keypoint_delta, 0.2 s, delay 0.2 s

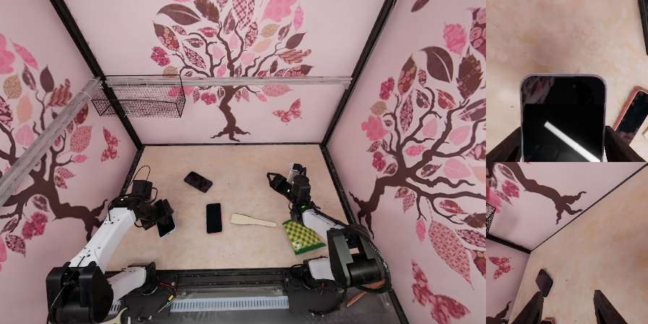R 138 728 513, -47 29 83, 65 76 11, 47. L -336 793 354, 11 95 29, 83 -25 50, 74. Camera 893, 0 77 64, 100 0 0

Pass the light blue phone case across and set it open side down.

R481484511487471486458479489 L522466537541466503564497533
